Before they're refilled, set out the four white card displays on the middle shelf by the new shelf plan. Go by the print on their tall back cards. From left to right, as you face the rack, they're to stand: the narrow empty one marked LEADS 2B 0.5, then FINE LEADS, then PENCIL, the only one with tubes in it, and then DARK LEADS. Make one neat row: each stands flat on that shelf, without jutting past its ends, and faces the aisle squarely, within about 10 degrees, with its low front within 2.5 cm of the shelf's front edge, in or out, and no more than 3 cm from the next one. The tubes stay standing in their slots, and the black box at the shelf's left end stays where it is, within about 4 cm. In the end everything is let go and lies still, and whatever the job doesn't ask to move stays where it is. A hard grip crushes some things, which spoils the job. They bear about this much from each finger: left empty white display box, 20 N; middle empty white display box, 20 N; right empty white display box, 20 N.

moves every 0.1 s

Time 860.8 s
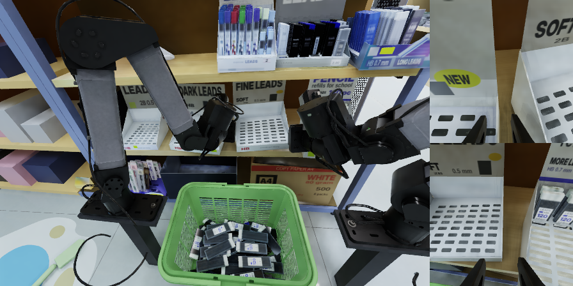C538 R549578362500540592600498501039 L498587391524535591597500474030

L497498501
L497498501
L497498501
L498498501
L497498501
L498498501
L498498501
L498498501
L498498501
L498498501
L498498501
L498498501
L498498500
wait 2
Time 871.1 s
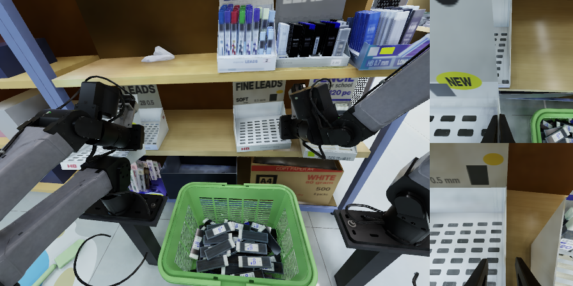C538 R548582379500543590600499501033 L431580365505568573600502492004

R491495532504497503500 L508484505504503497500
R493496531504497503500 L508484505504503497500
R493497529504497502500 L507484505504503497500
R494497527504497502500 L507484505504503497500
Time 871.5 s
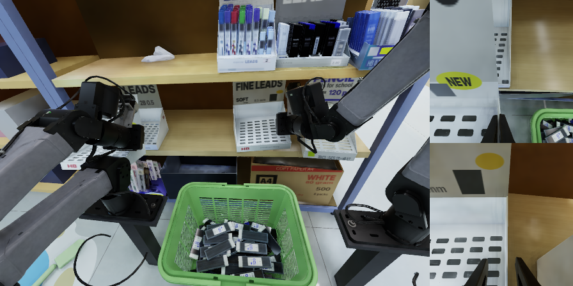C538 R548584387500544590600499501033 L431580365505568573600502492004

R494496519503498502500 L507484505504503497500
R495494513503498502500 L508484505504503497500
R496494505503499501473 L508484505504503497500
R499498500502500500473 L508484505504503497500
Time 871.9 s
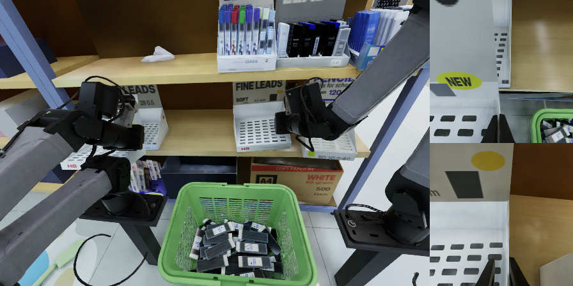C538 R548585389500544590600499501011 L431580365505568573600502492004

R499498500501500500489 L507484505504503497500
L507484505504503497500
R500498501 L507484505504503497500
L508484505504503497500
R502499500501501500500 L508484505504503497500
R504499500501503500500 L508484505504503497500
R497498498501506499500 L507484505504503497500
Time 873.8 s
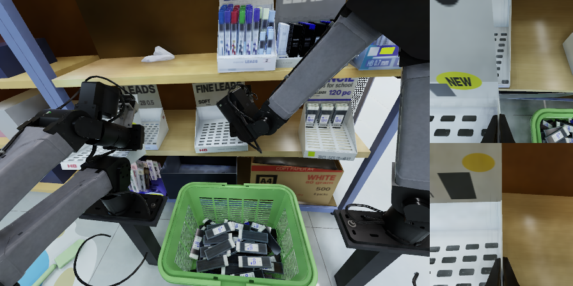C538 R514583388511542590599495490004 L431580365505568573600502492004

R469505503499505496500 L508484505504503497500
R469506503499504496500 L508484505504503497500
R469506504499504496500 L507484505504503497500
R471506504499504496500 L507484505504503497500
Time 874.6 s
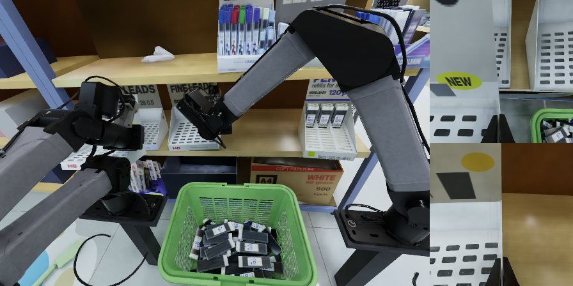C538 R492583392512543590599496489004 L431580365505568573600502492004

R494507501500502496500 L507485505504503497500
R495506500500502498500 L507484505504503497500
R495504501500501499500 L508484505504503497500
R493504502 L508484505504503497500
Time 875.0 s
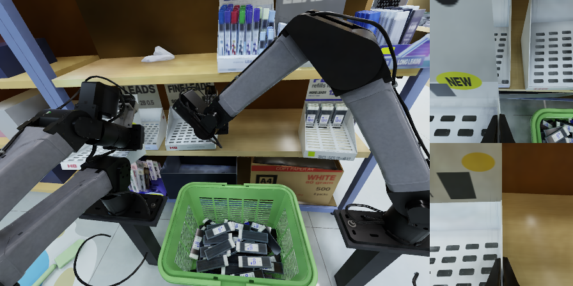C538 R490583393512543590599496489004 L431580365505568573600502492004

R492504502500500500500 L507484505504503497500
R490503502500500501500 L507484505504503497500
R490503502500499501500 L507484505504503497500
R490504502 L508484505504503497500
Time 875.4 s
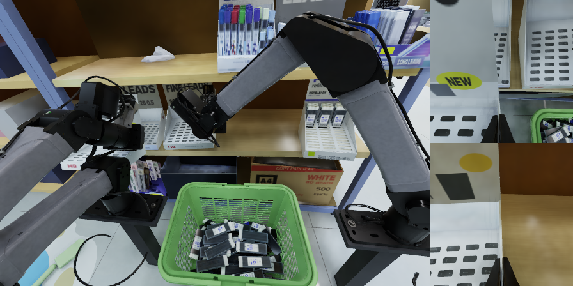C538 R489583394511542590599498489004 L431580365505568573600502492004

R492504501 L508484505504503497500
R493503501 L507484505504503497500
R493503500 L507485505504503497500
R494503500 L507484505504503497500
R494503500 L508484505504503497500
R494503500 L508484505504503497500
R494503500 L507484505504503497500
R495503500 L507484505504503497500
R495504500 L507484505504503497500
R495504500 L508484505504503497500
R495504500 L508485505504503497500
R495504500 L507484505504503497500
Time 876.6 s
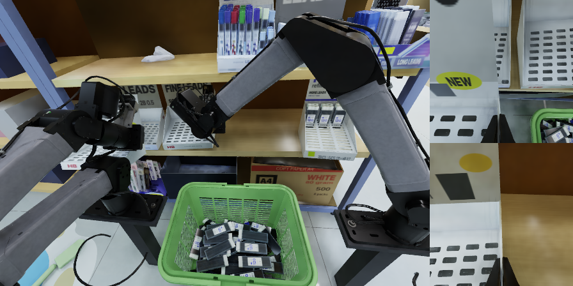C538 R488583394510543590599498489004 L431580365505568573600502492004

R495503500 L507484505504503497500
R496503500 L507484505504503497500
R498502499 L508484505504503497500
R499502499 L508484505504503497500
R499502499 L507484505504503497500
R499502499 L507484505504503497500
R499502499 L507484505504503497500
R499502499 L508485505504503497500
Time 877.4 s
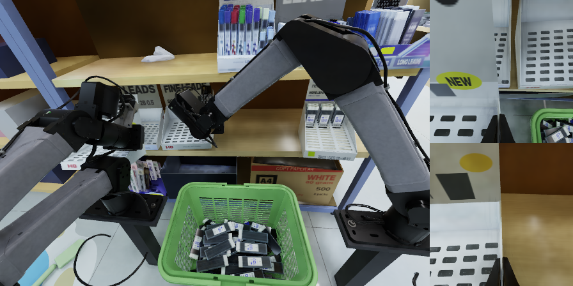C538 R486584394510542590599498490004 L431580365505568573600502492004

R500502500 L508484505504503497500
L507484505504503497500
R501502500 L507484505504503497500
R501502500 L507484505504503497500
L508484505504503497500
R500502499500500500527 L508484505504503497500
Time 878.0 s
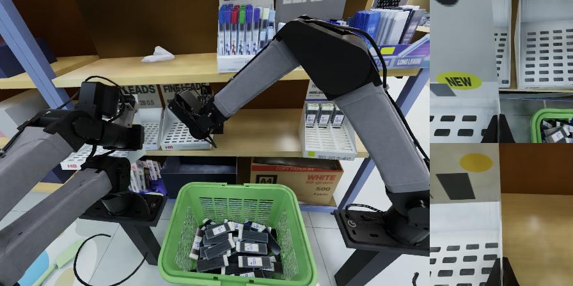C538 R486584394510542590599498490010 L431580365505568573600502492004

R499502498499499500527 L507484505504503497500
R500501499500500500515 L507484505504503497500
R501500501 L507484505504503497500
R502500502 L508484505504503497500
R503501501500502500500 L508484505504503497500
R507489488501503500500 L507484505504503497500
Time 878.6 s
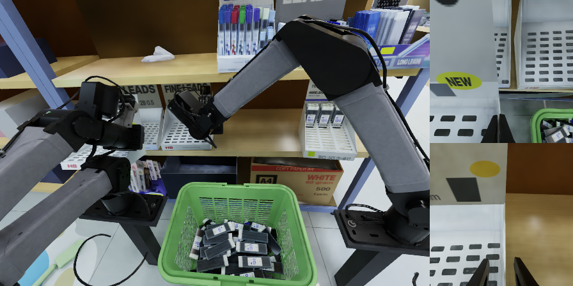C538 R486584394509542590600499490030 L431580365505568573600502492004

R511477474503504499500 L507484505504503497500
R510477463503503499500 L507484505504503497500
R509474458503501499500 L508484505504503497500
R513475464 L508484505504503497500
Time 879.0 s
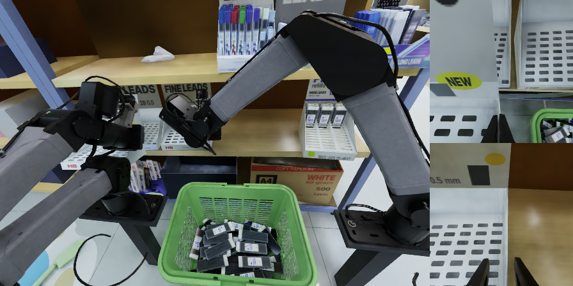C538 R484581383508542590600498492030 L431580365505568573600502492004

R518480472502502500500 L507484505504503497500
R525489476499500500500 L507485505504503497500
R529494478496498500500 L507485505504503497500
R538493481494498503500 L508485505504503497500
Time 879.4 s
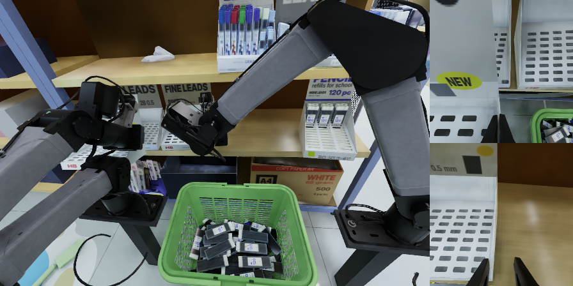C538 R489582375507544590600495494030 L431580365505568573600502492004

R542490485493497507500 L508485505504503497500
R535489490494498508500 L508484505504503497500
R534489493495498507508 L507484505504503497500
R536492494495498505508 L507484505504503497500
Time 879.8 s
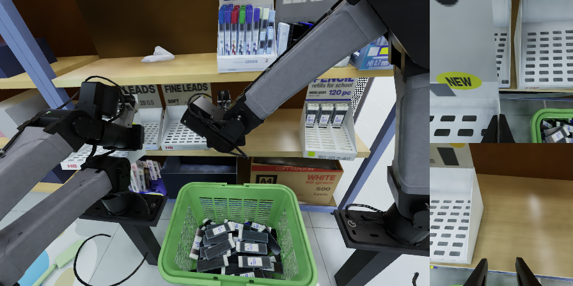C538 R500581370504550587600498497036 L431580365505568573600502492004

R545497491494497502500 L507484505504503497500
R532494494496497502500 L508484505504503497500
R531493494497497503500 L508484505504503497500
R534495493497497502500 L507484505504503497500
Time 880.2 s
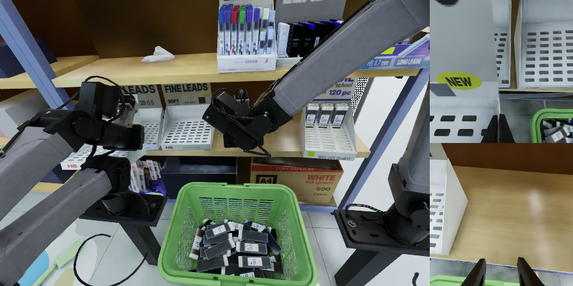C538 R511581368502555584600498499038 L431580365505568573600502492004

R545498490495496501500 L507484505504503497500
R533495494497497502500 L507484505504503497500
R531495494497497502500 L508484505504503497500
R534498492497496501500 L508484505504503497500
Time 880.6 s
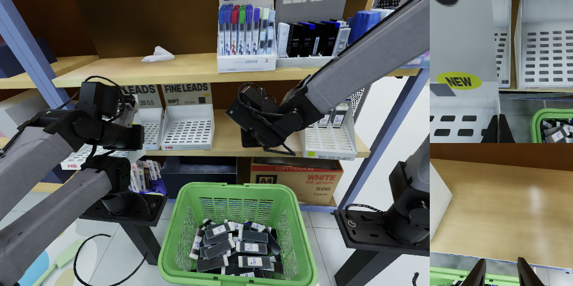C538 R522581365501558581600498501038 L431580365505568573600502492004

R545501489496496500500 L507484505504503497500
R534499492498496501500 L507484505504503497500
R531500492497496500500 L507485505504503497500
R533505489496495497500 L508484505504503497500
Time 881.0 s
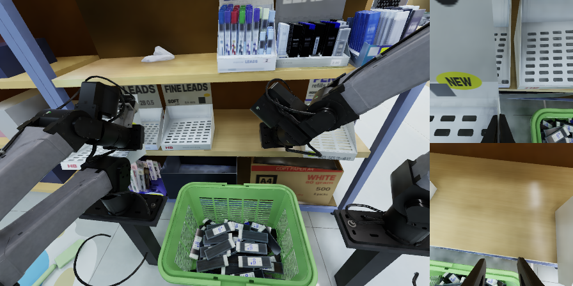C538 R533581363499561579600498502038 L431580365505568573600502492004

R542508487494496496500 L508484505504503497500
R536507487495496496500 L507484505504503497500
R538509487495496496500 L507484505504503497500
R541511486495496496500 L507485505504503497500
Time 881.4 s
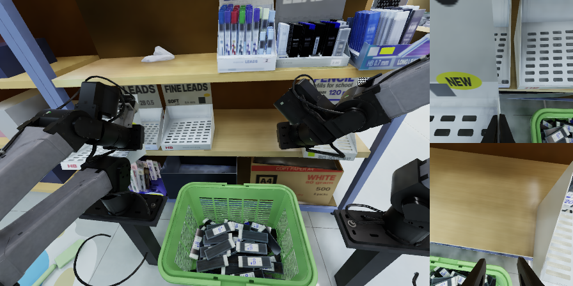C538 R544582361499563578600497503038 L431580365505568573600502492004

R548512485495496496500 L508485505504503497500
R538510486496496497500 L508484505504503497500
R536510486497496498500 L507484505504503497500
R538512487497497498500 L507484505504503497500
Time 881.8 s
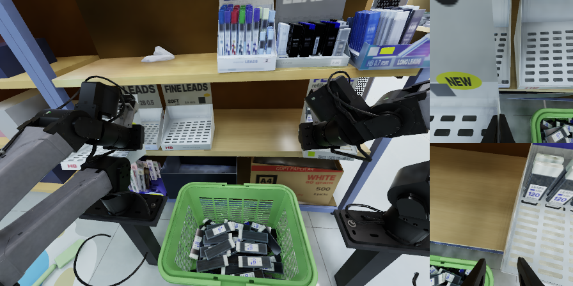C538 R558582359501563577600497501038 L431580365505568573600502492004

R541512487498498498500 L507484505504503497500
R541509489501499498500 L508484505504503497500
R539508490502500499500 L508484505504503497500
R535507491503500499500 L507484505504503497500
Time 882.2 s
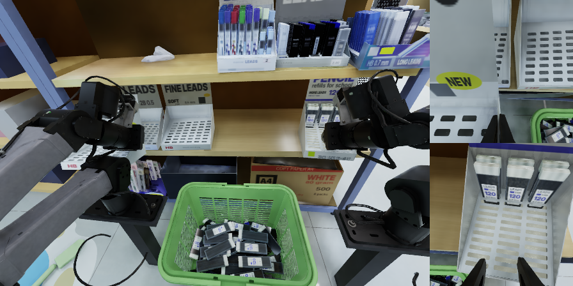C538 R573581358507559580600499492038 L431580365505568573600502492004

R529507493504501499500 L507484505504503497500
R521507494504500499500 L507484505504503497500
R517508496503500499500 L508484505504503497500
R512505497504499500500 L508484505504503497500
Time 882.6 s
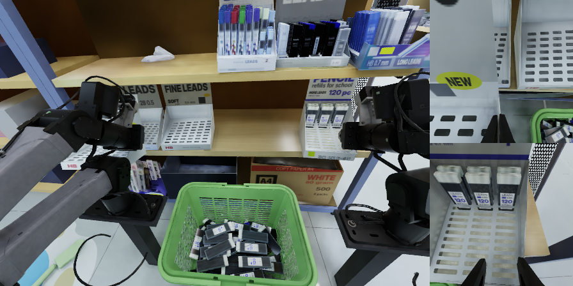C538 R583580357514554583599499484038 L431580365505568573600502492004

R509503499504499500500 L507484505504503497500
R506502499504499500500 L507484505504503497500
R504503500503500500500 L507485505504503497500
R504502500504500500500 L508484505504503497500
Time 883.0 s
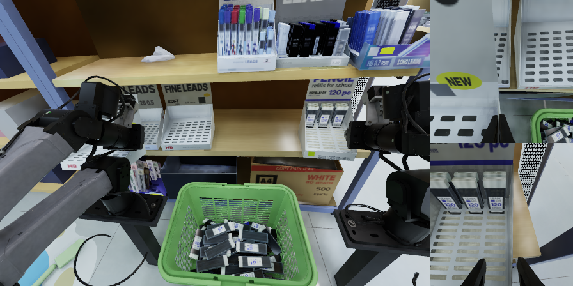C538 R587580357517552584598499481038 L431580365505568573600502492004

R505502501504501500500 L508485505504503497500
R507500501505502500500 L507484505504503497500
R505499502505501500500 L507484505504503497500
R503498503505500500500 L507484505504503497500
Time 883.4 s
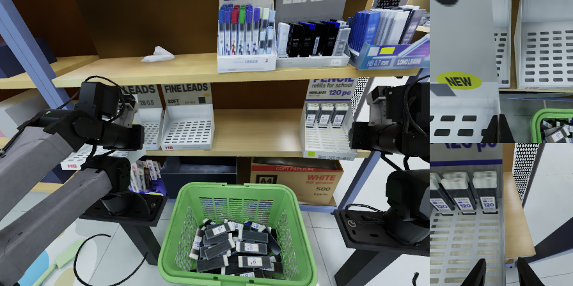C538 R589580356520552583597499477038 L431580365505568573600502492004

R500499503504499500500 L508484505504503497500
R499499503504498500500 L508484505504503497500
R498499503504498500500 L507484505504503497500
R498499503504498500500 L507484505504503497500
R498499503504498500500 L507484505504503497500
R498499503504498500500 L508484505504503497500
R498499503505498499500 L508485505504503497500
R498498503504498499500 L507484505504503497500
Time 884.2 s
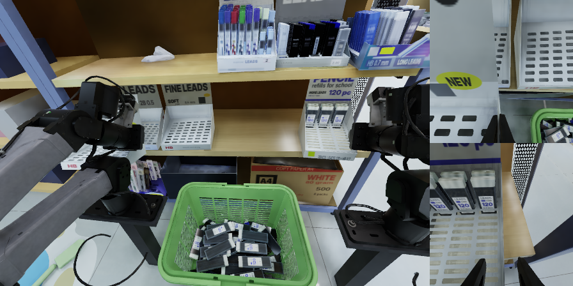C538 R589581356520551583597499477038 L431580365505568573600502492004

R499497503504498500500 L507485505504503497500
R499496503503498500500 L507484505504503497500
R499496503503498500500 L508485505504503497500
R499497503503499500500 L508484505504503497500
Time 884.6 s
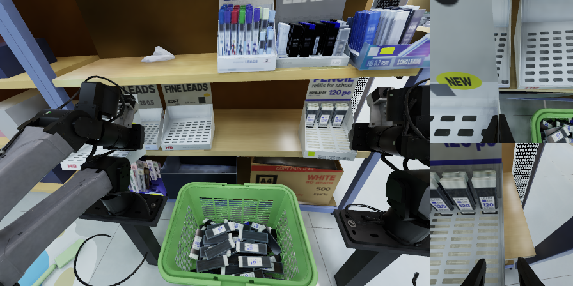C538 R589581356520551584597499478038 L431580365505568573600502492004

R499497502503499500500 L507484505504503497500
R499497502 L507484505504503497500
R499498502 L507485505504503497500
R499498502 L508484505504503497500
R499498502 L508484505504503497500
R499498502 L507484505504503497500
R499498502 L507484505504503497500
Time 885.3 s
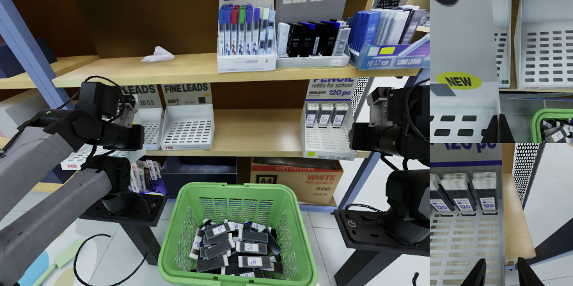C538 R589580357519550584598499478038 L431580365505568573600502492004

R499498502 L507484505504503497500
R499498501 L508484505504503497500
L508484505504503497500
L507484505504503497500
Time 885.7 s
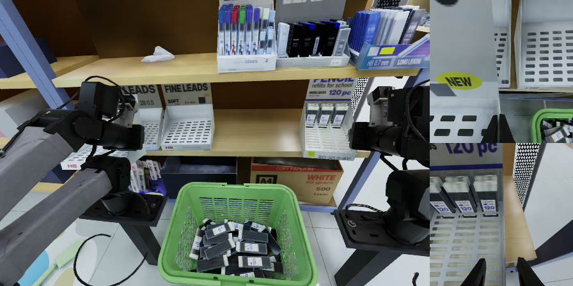C538 R589580357519549585598500478038 L431580365505568573600502492004

L507484505504503497500
L507484505504503497500
R500493509504499500500 L508484505504503497500
R499485517508498500500 L508484505504503497500
R501487519508498499500 L507484505504503497500
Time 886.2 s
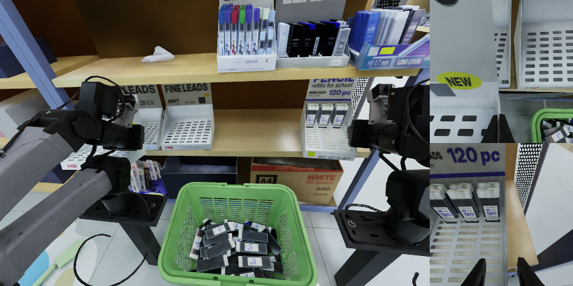C538 R589578359518546587598500479038 L431580365505568573600502492004

R503491518506498499500 L507485505504503497500
R504493516506499499500 L507484505504503497500
R504494515505499499500 L508484505504503497500
R503495514505499499500 L508484505504503497500
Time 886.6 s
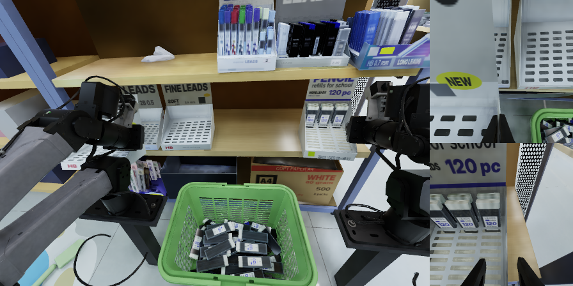C538 R590578363518543589598500480038 L431580365505568573600502492004

R503495514505500499500 L507485505504503497500
R503495514505500499500 L507484505504503497500
R503494514505500499500 L507484505504503497500
R504494514505500499500 L508484505504503497500
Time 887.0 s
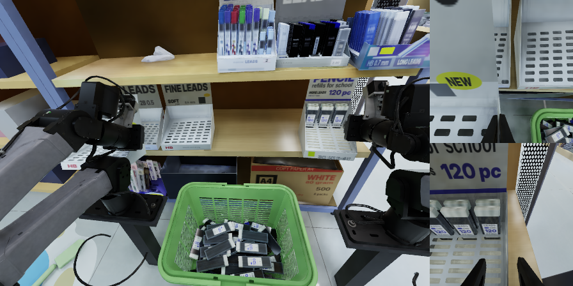C538 R591578367518541590598500480038 L431580365505568573600502492004

R504495514505500499500 L508485505504503497500
R504496515504500499500 L507484505504503497500
R504496516504500500500 L507484505504503497500
R504497515503500500500 L507484505504503497500
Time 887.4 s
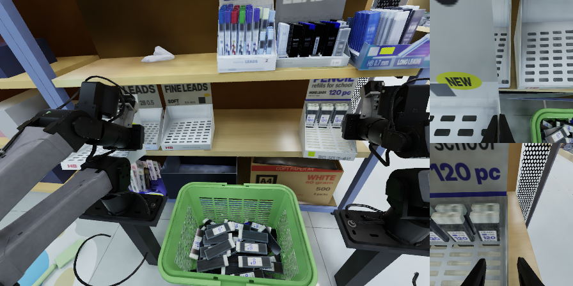C538 R592580370518541589598500480038 L431580365505568573600502492004

R504496515502500500500 L508484505504503497500
R503494512 L508484505504503497500
R503489510503500500500 L507485505504503497500
R503490507503501500500 L507485505504503497500
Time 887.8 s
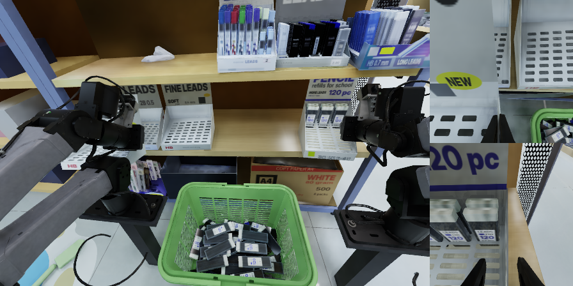C538 R592583371518543589598500481038 L431580365505568573600502492004

R502494505501501500500 L507484505504503497500
R502496503 L508484505504503497500
R502499502499501500500 L508484505504503497500
R502502500498502500500 L507485505504503497500
R502504499497502500500 L507484505504503497500
R502505499497502500500 L507484505504503497500
R502505499497502500500 L508485505504503497500
R502504499497502500500 L508484505504503497500
R502504499497502500500 L507484505504503497500
R502504499497502500500 L507485505504503497500
R502504499497502500500 L507484505504503497500
R502504499497502500500 L508485505504503497500
R502504499 L508484505504503497500
R502503500 L507484505504503497500
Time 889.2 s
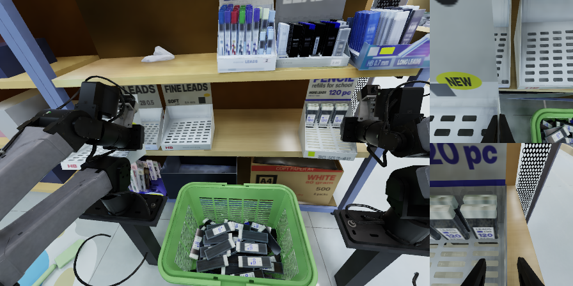C538 R592583371519544588598499480038 L431580365505568573600502492004

L507484505504503497500
L507484505504503497500
L508485505504503497500
R501499501 L508485505504503497500
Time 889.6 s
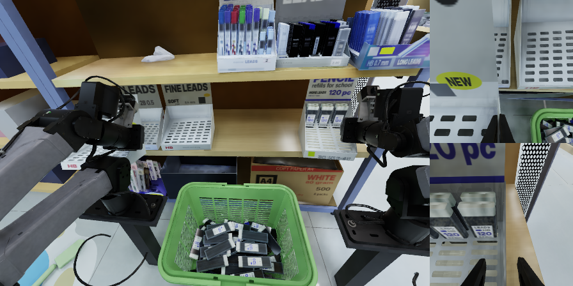C538 R592584371519545587598499479038 L431580365505568573600502492004

R501498501 L507484505504503497500
R501498502 L507484505504503497500
R501497502 L507484505504503497500
R501496502 L508484505504503497500
R501496502 L508485505504503497500
R501496502 L507485505504503497500
R501496503 L507484505504503497500
R501495503 L507485505504503497500
R501495503 L508485505504503497500
R501495503 L508484505504503497500
R501495503 L507484505504503497500
R501495503 L507485505504503497500
R501495503 L507484505504503497500
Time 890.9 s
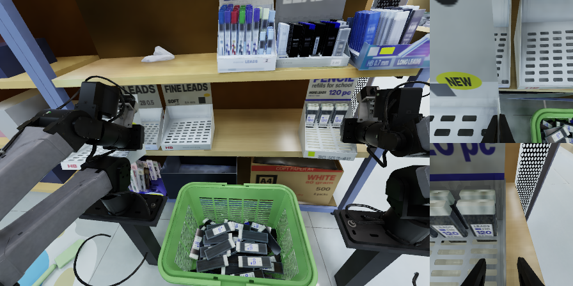C538 R592584371519546587598499479038 L431580365505568573600502492004

R501496502 L508484505504503497500
R501498501 L508484505504503497500
R501497501 L507484505504503497500
R501497501501500501463 L507484505504503497500
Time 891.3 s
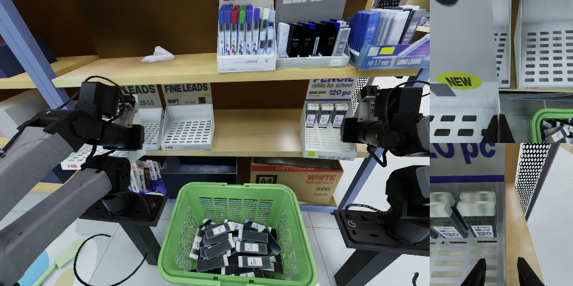C538 R592584371519546587598499479027 L431580365505568573600502492004

R500498501501500501463 L507485505504503497500
R500499501501500500485 L508485505504503497500
R498500501 L508484505504503497500
L507484505504503497500
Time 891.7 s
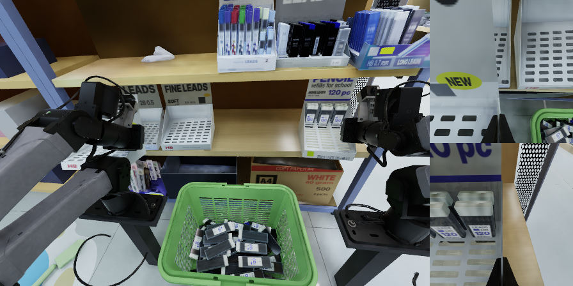C538 R593584371519546587598498479002 L431580365505568573600502492004

L507484505504503497500
R501501499500501500499 L507484505504503497500
R502501499499502501499 L508485505504503497500
R496491506502504501499 L508485505504503497500
R490481513504507502499 L507484505504503497500
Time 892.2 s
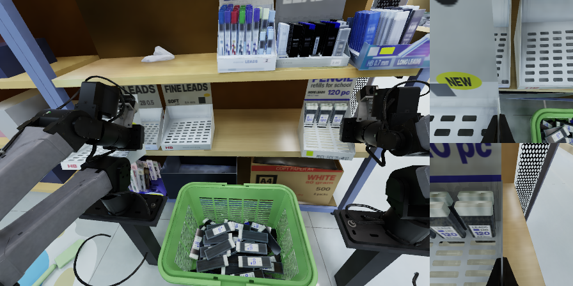C538 R591584371520546586598498478002 L431580365505568573600502492004

R477471519510505503499 L507485505504503497500
R471463523516505505499 L507485505504503497500
R467467521517505506499 L508485505504503497500
R466468521517505507499 L508485505504503497500
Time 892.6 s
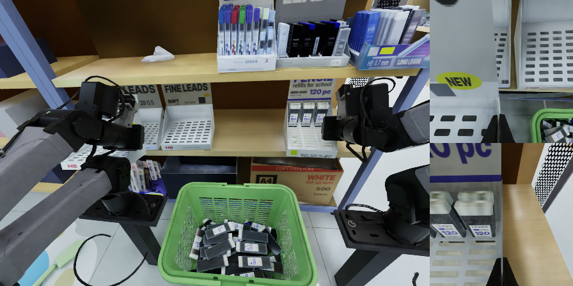C538 R579584374517546587598497482002 L431580365505568573600502492004

R475467519516505507499 L507485505504503497500
R475469518515505508499 L507484505504503497500
R471472518513505508499 L507484505504503497500
R473475517512504508499 L508485505504503497500
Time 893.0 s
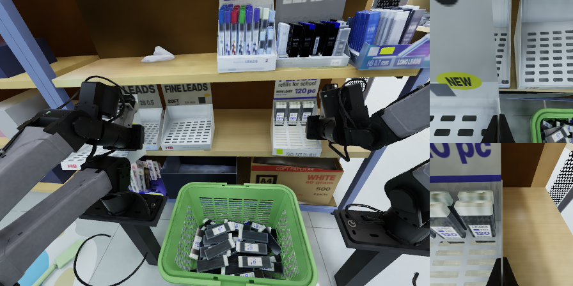C538 R568583376515545588599497485002 L431580365505568573600502492004

R470482515508504506499 L508484505504503497500
R470488513504505504499 L507485505504503497500
R476490512503505503499 L507485505504503497500
R473490512503504504499 L507485505504503497500
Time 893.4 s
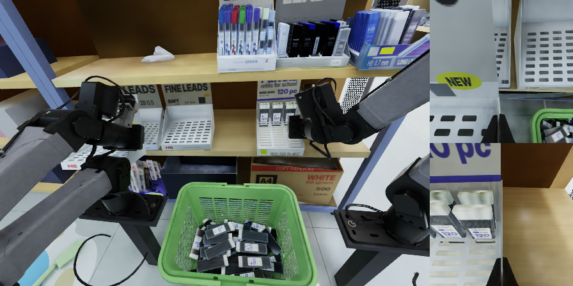C538 R556583379512546588599497488002 L431580365505568573600502492004

R473491513504506504499 L508484505504503497500
R478490513504506503499 L508484505504503497500
R471489514505505504499 L507484505504503497500
R471490514505506503499 L507485505504503497500
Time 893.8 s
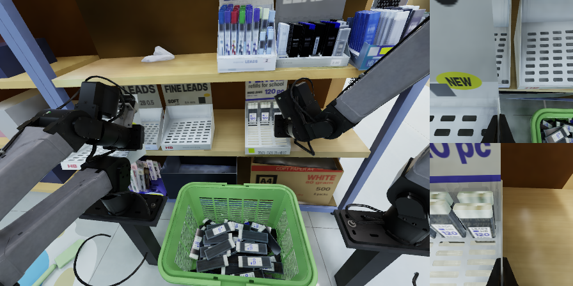C538 R547583381513546588599496488002 L431580365505568573600502492004

R476491513505506503499 L507485505504503497500
R473491514505505503499 L508484505504503497500
R473491514504506502499 L508484505504503497500
R477491513504506502499 L507485505504503497500
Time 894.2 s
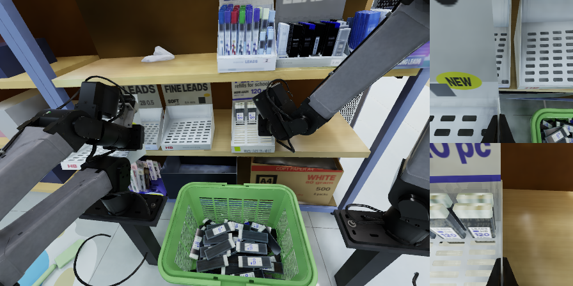C538 R537584385513546588599496488002 L431580365505568573600502492004

R477491513504505503499 L507485505504503497500
R483493512504505502499 L507485505504503497500
R483494513504505502499 L508485505504503497500
R488493510504505502499 L508485505504503497500
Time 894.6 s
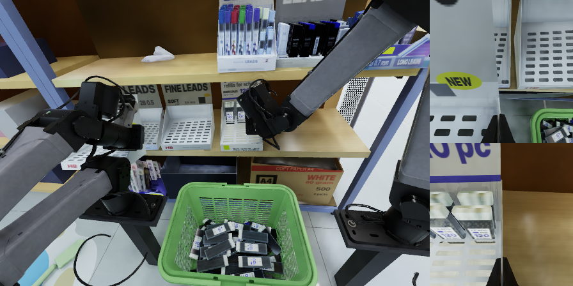C538 R528584388512546588599496488002 L431580365505568573600502492004

R490492508504505502499 L507485505504503497500
R493492508504505502499 L507485505504503497500
R493492509504504502499 L507485505504503497500
R493491508504504502499 L508485505504503497500
